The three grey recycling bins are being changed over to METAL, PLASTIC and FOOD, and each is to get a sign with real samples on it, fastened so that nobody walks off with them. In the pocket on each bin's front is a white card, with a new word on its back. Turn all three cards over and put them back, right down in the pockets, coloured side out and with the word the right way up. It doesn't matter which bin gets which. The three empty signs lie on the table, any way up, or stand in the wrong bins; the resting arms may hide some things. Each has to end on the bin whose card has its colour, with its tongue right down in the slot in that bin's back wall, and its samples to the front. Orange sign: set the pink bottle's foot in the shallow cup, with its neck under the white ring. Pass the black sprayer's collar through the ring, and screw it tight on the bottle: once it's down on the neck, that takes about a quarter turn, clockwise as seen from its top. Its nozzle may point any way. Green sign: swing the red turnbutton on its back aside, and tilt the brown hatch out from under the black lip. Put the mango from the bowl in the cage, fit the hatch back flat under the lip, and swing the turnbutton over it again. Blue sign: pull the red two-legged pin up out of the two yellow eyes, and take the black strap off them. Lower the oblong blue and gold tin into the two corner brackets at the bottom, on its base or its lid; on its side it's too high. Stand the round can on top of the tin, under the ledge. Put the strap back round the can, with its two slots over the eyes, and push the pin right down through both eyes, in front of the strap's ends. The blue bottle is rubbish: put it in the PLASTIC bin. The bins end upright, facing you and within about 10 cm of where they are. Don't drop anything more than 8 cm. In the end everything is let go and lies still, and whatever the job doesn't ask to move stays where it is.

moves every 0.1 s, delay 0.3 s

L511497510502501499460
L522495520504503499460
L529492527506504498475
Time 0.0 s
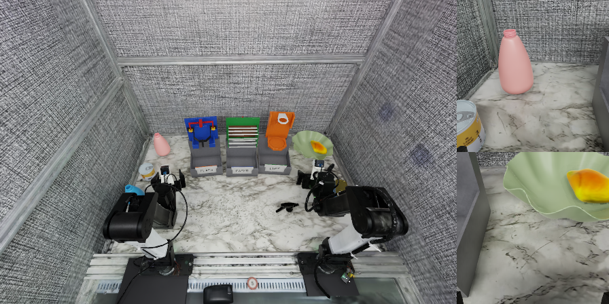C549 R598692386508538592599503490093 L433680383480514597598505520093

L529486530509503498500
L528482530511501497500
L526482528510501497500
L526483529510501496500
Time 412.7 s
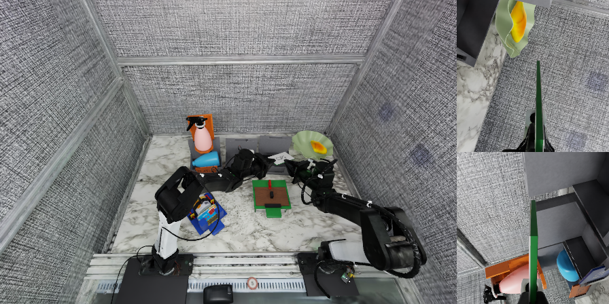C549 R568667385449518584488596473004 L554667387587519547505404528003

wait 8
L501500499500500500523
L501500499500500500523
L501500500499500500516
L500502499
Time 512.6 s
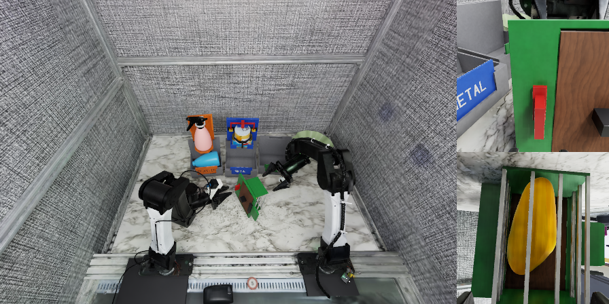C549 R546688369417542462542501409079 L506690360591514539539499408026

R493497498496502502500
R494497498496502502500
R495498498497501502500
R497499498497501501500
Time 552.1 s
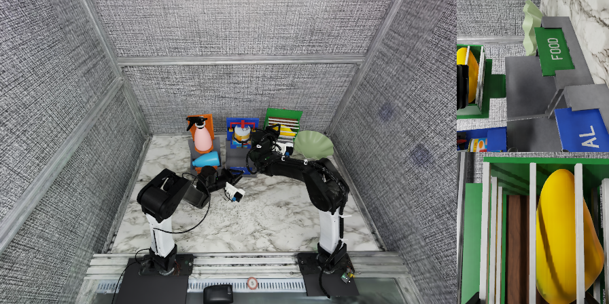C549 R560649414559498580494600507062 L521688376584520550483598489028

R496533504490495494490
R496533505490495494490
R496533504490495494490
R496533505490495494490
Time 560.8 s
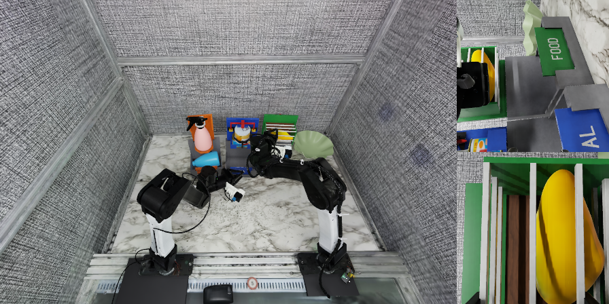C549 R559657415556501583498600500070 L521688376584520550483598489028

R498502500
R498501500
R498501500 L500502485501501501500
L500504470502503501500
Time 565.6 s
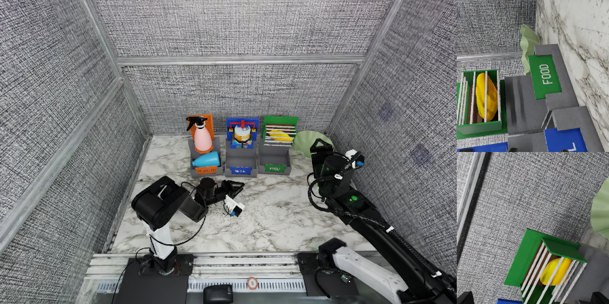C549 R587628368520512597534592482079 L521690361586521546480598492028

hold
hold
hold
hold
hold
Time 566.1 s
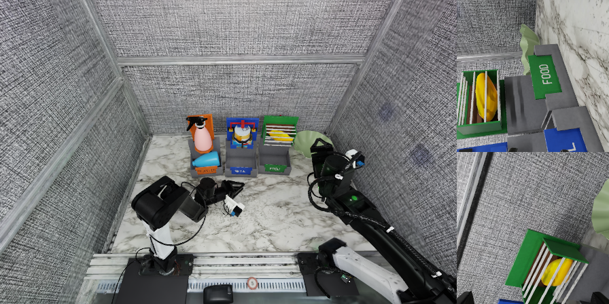C549 R587628368520511597534593483079 L521690361586521546480598492028

hold
hold
hold
hold
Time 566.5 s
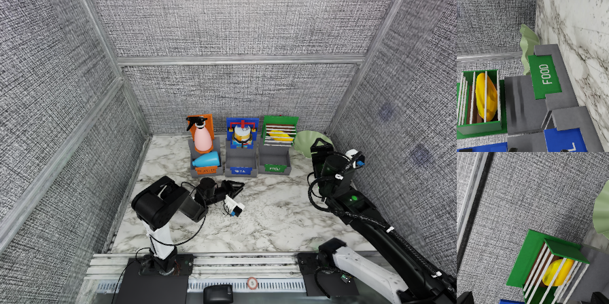C549 R587628368520511597533593483079 L521690361586521546480598492028

hold
hold
hold
hold
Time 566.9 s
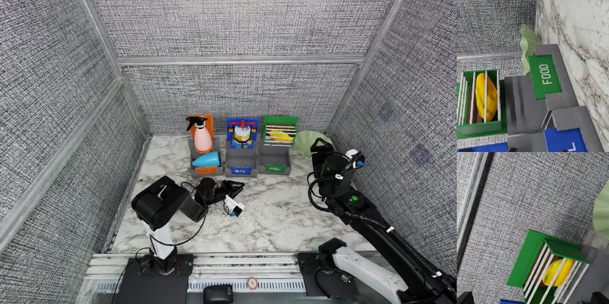C549 R587628368520511597533593483079 L521690361586521546480598492028

done
